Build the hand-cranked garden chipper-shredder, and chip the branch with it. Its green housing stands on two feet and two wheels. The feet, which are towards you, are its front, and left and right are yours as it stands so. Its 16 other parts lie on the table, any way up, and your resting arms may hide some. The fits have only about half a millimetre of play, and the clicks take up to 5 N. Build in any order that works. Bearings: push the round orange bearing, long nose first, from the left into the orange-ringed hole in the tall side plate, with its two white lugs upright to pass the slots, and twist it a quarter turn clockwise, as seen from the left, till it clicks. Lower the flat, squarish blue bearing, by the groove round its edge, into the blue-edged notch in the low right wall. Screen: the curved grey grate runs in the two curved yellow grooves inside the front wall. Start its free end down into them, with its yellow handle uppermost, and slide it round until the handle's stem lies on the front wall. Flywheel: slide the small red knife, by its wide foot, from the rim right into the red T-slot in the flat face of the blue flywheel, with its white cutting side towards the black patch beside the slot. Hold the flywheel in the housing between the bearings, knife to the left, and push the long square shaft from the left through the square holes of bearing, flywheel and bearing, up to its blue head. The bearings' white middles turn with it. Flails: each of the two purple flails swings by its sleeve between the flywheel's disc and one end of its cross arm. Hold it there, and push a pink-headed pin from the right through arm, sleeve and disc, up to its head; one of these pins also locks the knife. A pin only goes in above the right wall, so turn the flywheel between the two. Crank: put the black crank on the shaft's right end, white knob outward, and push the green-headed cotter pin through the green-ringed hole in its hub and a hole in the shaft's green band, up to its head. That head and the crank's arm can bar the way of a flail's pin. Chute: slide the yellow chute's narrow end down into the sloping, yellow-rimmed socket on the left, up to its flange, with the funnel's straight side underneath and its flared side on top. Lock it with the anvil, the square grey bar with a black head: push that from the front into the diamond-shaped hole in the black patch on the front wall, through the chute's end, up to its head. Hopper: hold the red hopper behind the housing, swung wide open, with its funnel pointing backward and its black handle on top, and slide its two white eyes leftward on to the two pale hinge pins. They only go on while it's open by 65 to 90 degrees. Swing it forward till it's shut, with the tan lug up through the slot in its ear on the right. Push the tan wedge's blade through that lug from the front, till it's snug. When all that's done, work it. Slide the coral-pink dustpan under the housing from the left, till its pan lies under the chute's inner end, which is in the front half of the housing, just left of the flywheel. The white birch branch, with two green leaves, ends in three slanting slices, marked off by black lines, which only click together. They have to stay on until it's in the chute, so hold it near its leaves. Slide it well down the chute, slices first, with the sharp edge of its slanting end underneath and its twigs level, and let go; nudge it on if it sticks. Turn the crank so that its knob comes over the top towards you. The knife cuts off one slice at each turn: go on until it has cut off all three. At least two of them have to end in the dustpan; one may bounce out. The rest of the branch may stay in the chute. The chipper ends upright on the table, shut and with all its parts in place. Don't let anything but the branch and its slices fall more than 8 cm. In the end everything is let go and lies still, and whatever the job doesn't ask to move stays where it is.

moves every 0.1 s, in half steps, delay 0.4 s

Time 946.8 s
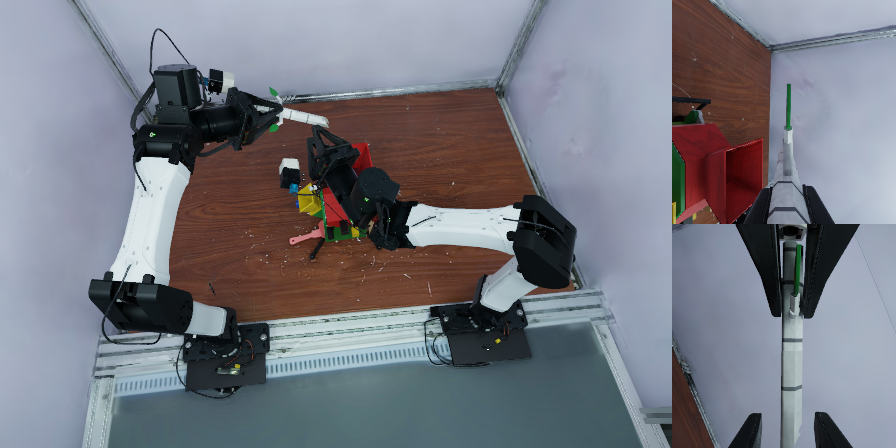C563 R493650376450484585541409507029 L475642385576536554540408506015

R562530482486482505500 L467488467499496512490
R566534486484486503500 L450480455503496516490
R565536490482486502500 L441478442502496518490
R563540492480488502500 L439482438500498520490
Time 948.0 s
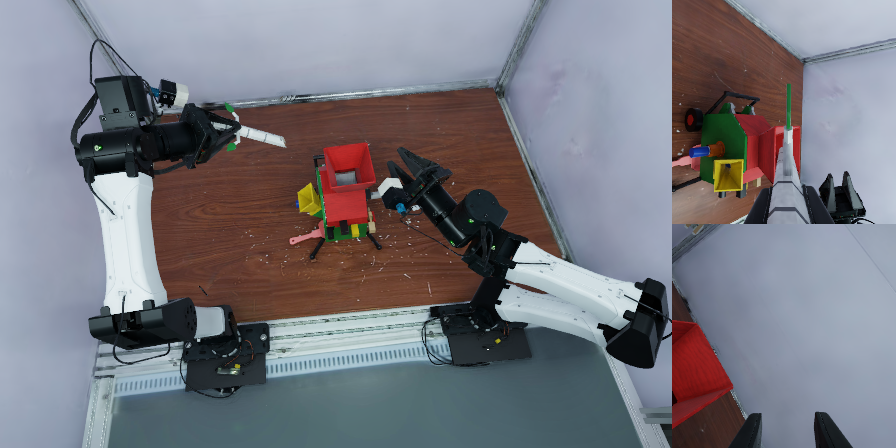C563 R532654367443487581552418524029 L455640371562550560556418509015

R495596516459486504500 L503558466495506512490
R479592514459480506500 L512552481497502512490
R465586513461478507500 L518544496501500512490
R465580513463478507500 L522538504501498510490
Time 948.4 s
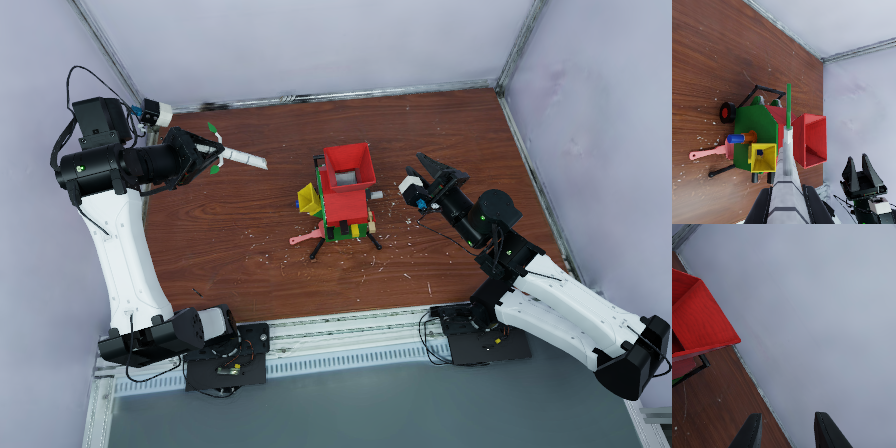C563 R541663369444497583553422533029 L448645362557556561564424509015

R463566507469480509500 L517530512501496506490
R468544503477482512500 L511520517502492502490
R470528501481484512500 L509516517500494500490
R474522504485486511500 L509512515500494498490
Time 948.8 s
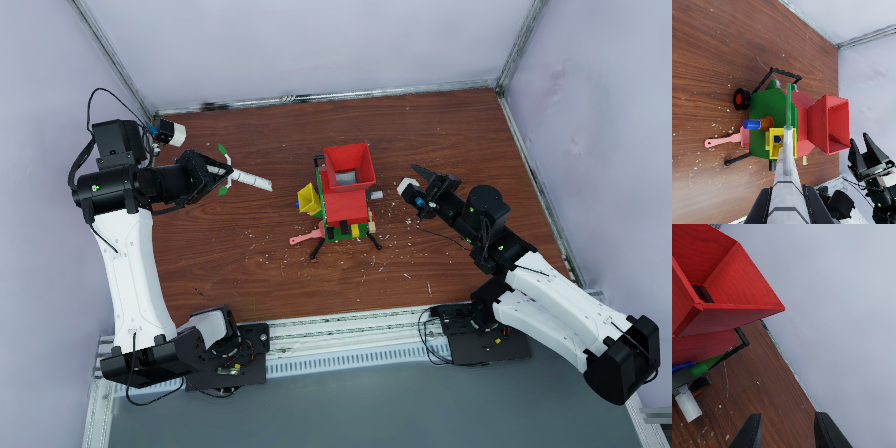C563 R539680372439516578549431553029 L452655357555561557570429508015

R478518504487488509500 L507510513
R484510503489492507500 L505508511
R488510503491492507500 L501502508
R488512503489494507500 L501500508
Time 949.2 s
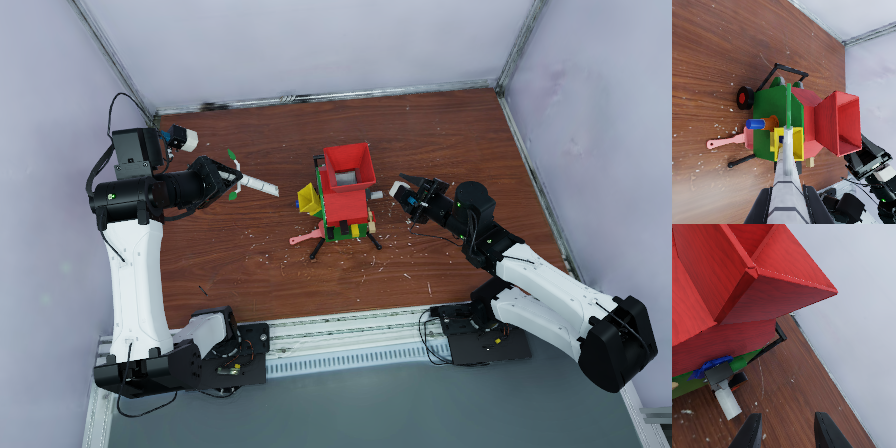C563 R536687373434522572547437562029 L454658358553561558571430508015

R488514503489492507500 L501502506
R486516503487492507500 L502502504
R488514501489492505500 L502502504
R492510501491494505500
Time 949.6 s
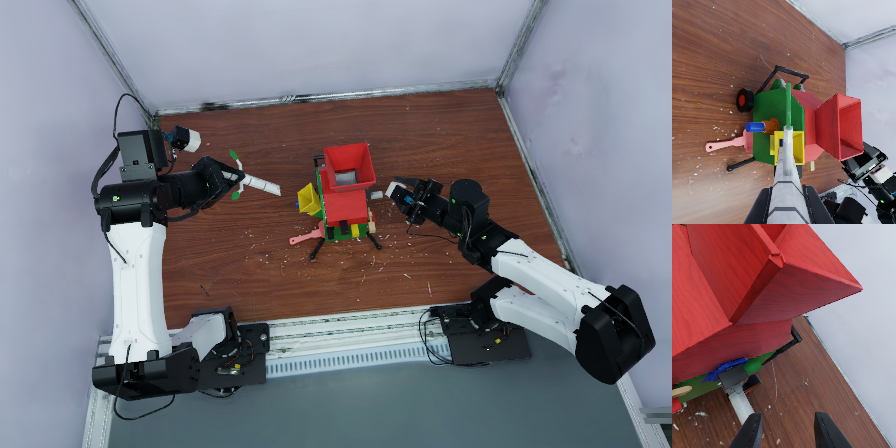C563 R533690373431525568545441567029 L454659359553561559571430509015

R494506501493496505500
R496502504495498506500
R496504504495498506500
R498506504494500503500
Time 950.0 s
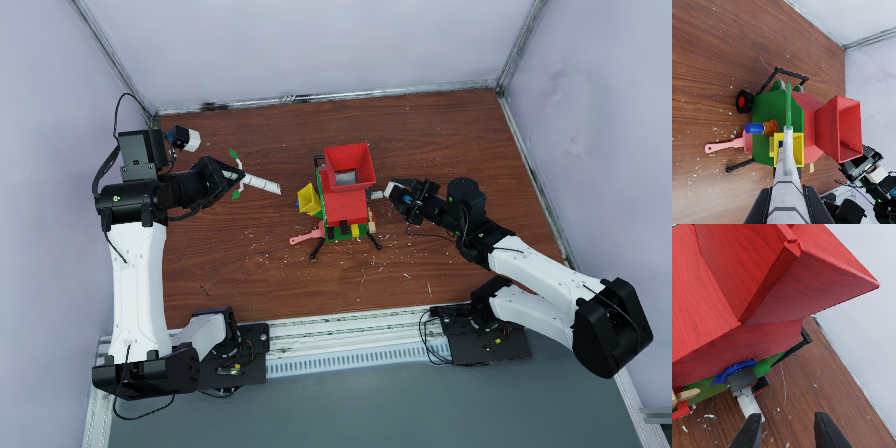C563 R532692373429527565543444571029 L455659359553561560571430509015

R498506502494500503500
R498504502
hold
hold
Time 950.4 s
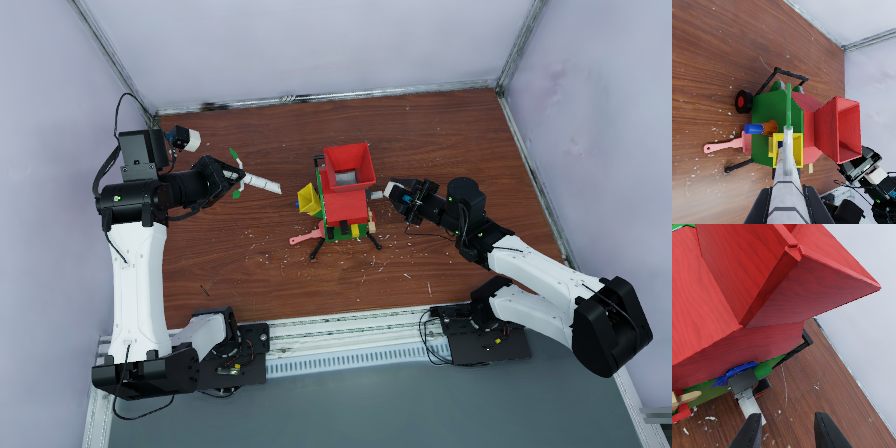C563 R531692373428526565543444571029 L455659359553561560570430509015

hold
hold
hold
L512516501
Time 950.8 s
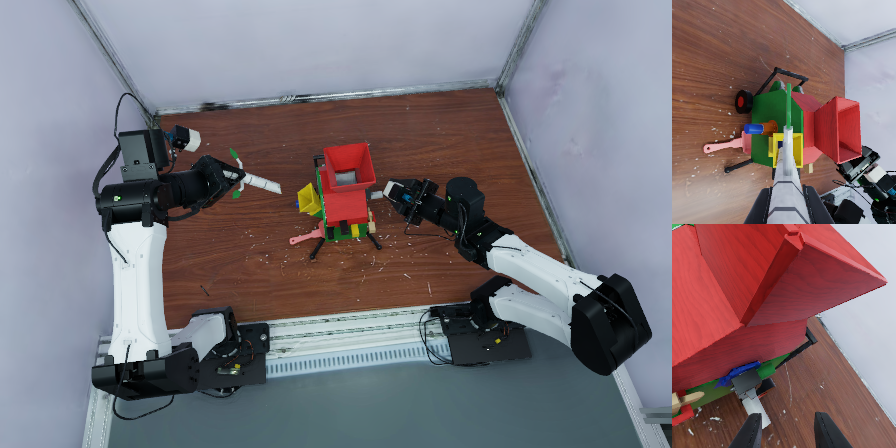C563 R531693373428527564544447572029 L455659359553561560570430509015

L526532504
L536544503498500500490
L535538507
L527526512506492501490
L523518516506492501490
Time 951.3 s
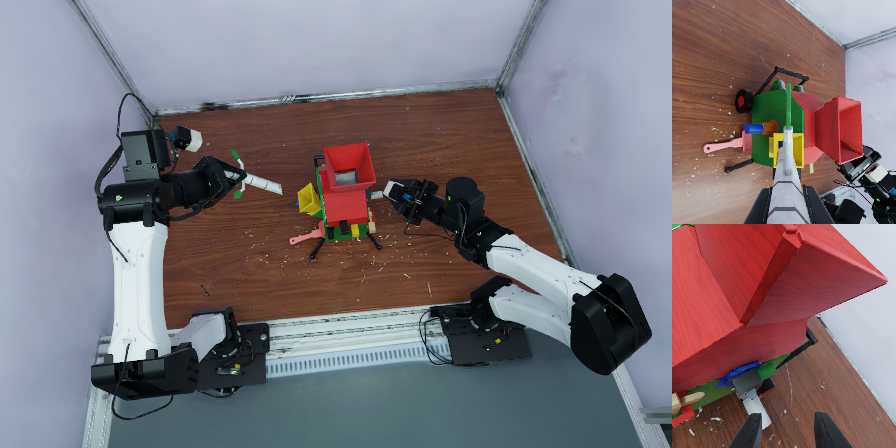C563 R531693373428527564544447572029 L457662359554562557571430510015

L511504515508490499490
L509504515506492499490
L509508511504492498490
L509508509504494500490
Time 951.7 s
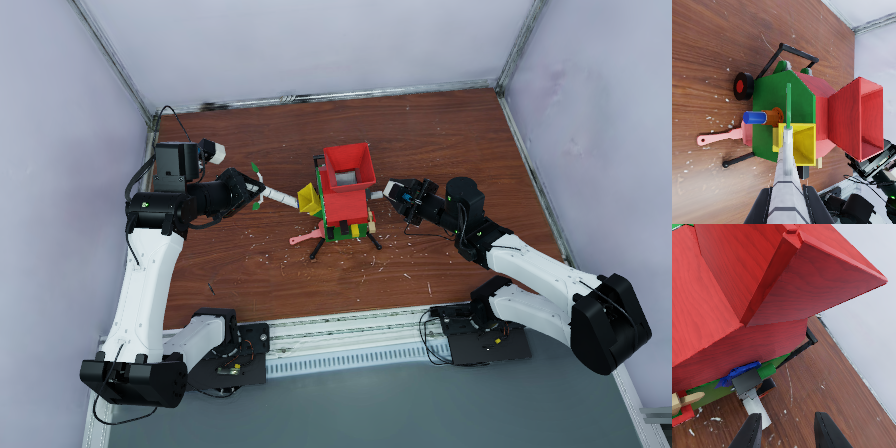C563 R531693373428527564544447572029 L463670359554564554571431510015

L503502506506494501490
L501500506506494501490
L502500504506494501490
L506504505504496500490
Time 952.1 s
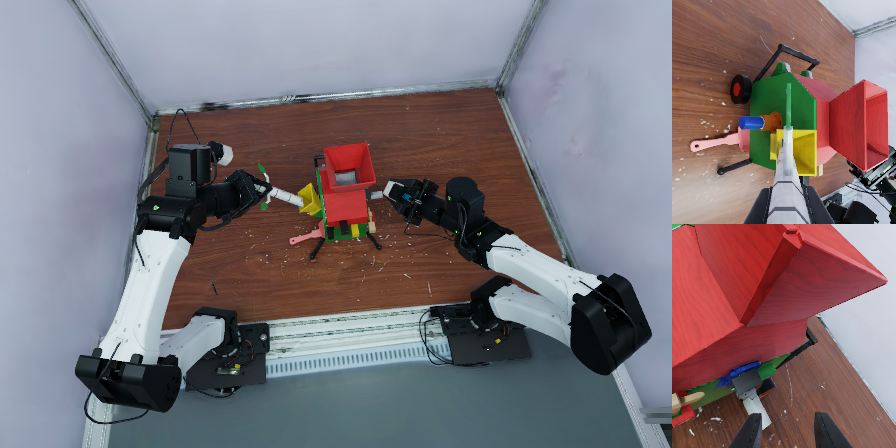C563 R531693373428527564544447572029 L466673360554563556571430511015

L506506505
L504504504
L500500504
L496496504
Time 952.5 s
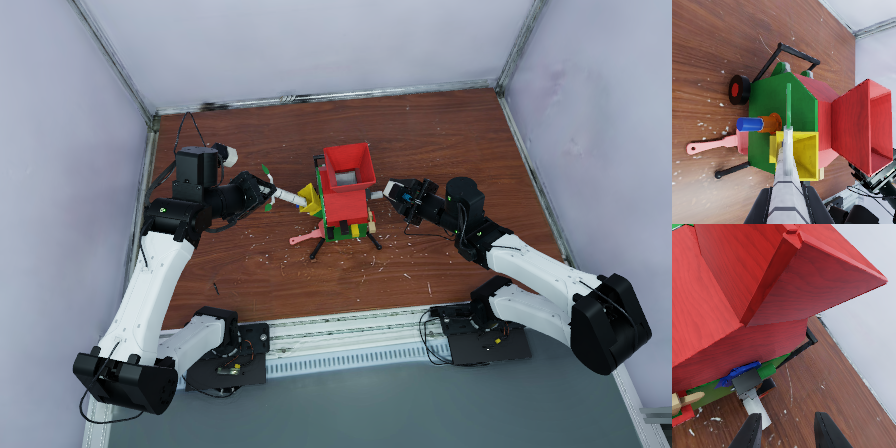C563 R531693373428527564544447572029 L468675360553563557571430510015

L496494504
L496494502
L496494502
L496494502
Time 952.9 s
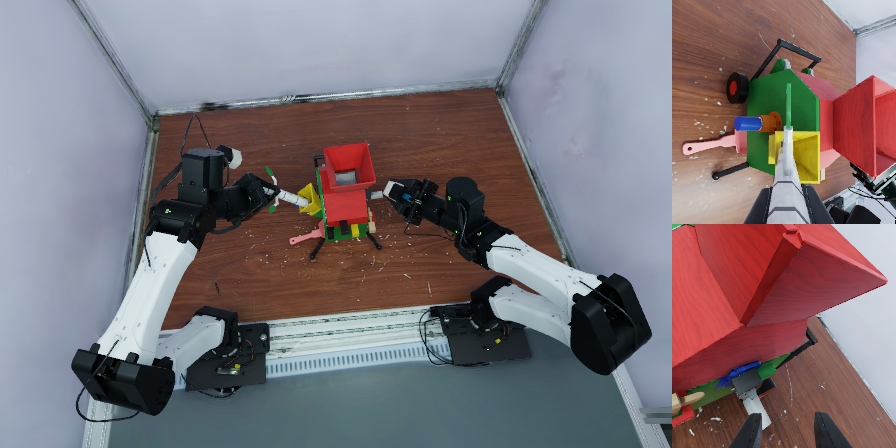C563 R531693373428527564544447572029 L469676361554563556571430511015

L496496500
hold
hold
hold
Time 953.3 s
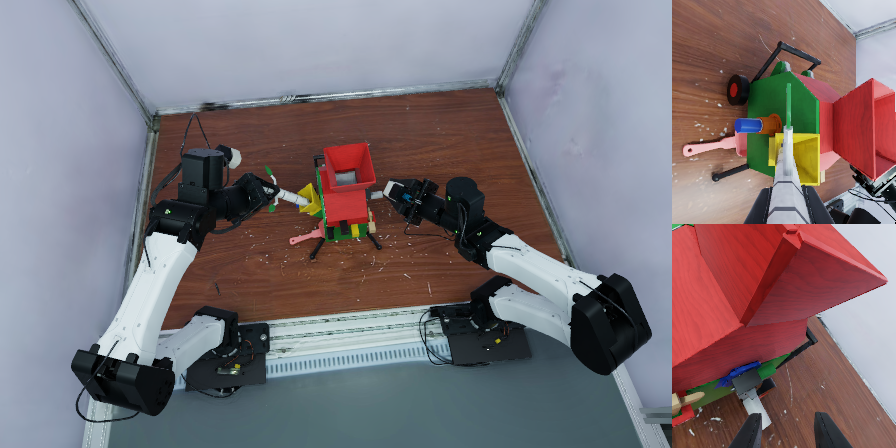C563 R531693373428527564544447572029 L469676361553563557571430511015

hold
hold
L506506503
L510512503
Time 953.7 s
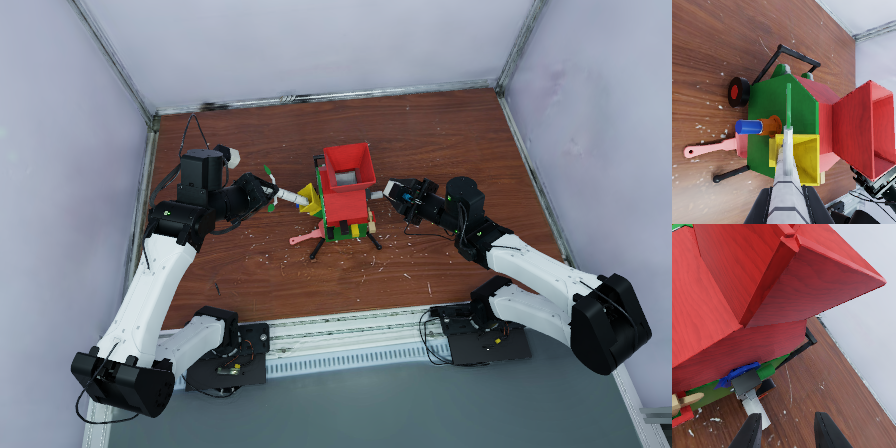C563 R531692373428527564544447572029 L468675361552562558571430511015

L514516503
L516516503500502498490
L516518505
L515518507
L522522506
L526528506
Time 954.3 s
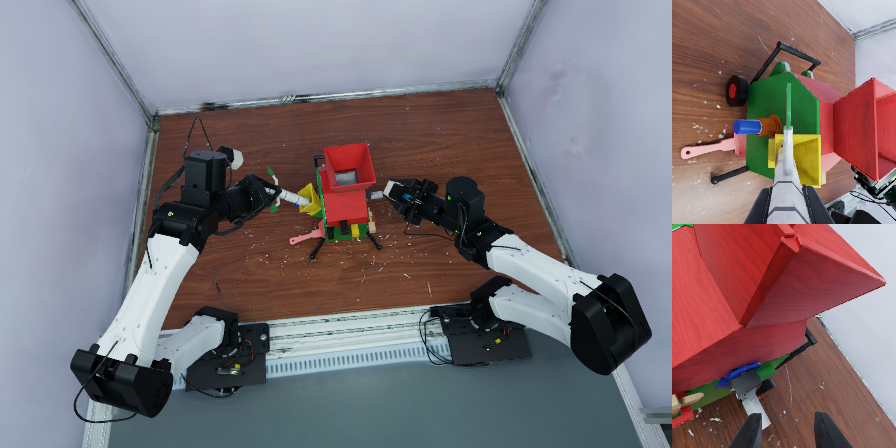C563 R531692373428527564544447572029 L470677361553562558571430510015

L530530507
L525530508
L521526508
L517522508
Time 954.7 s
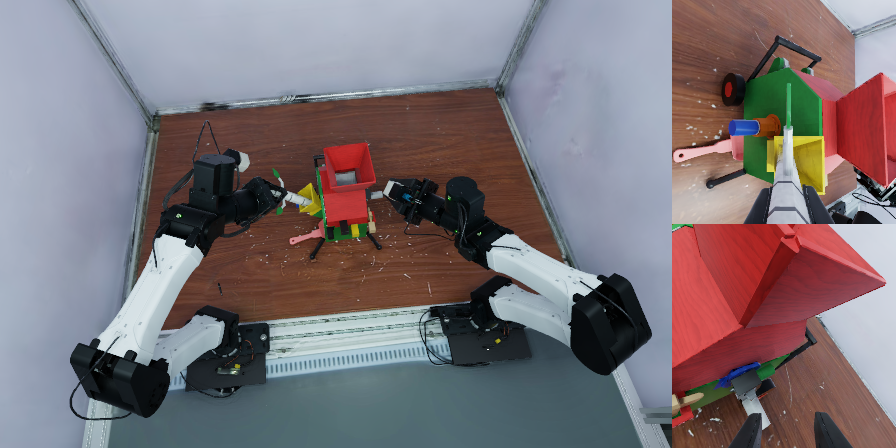C563 R531692373428527564544447572029 L473680362554561558571430509015

L516520505
L514518505
L512514505
L512516505
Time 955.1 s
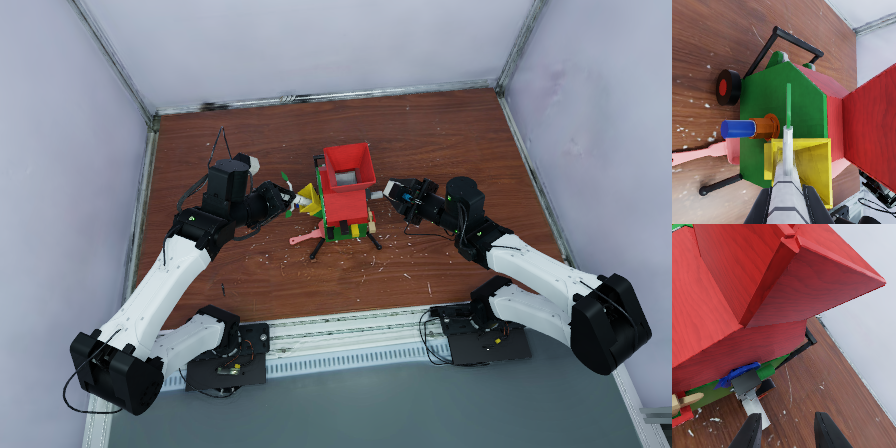C563 R531692373428527564544447572029 L477684362554561558570430509015

L512516505
L512516503
L508512503
L504508502
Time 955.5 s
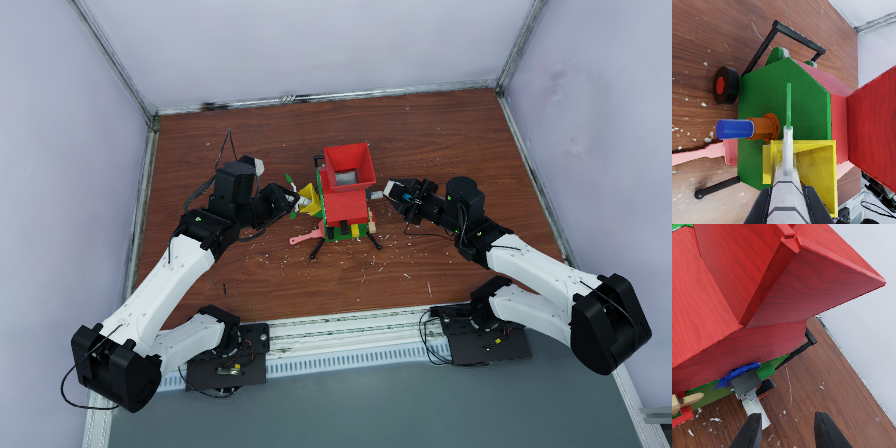C563 R531692373428527564544447572029 L479686362554561558570430509015

L504508502
L504508502
L502508502
L502506502
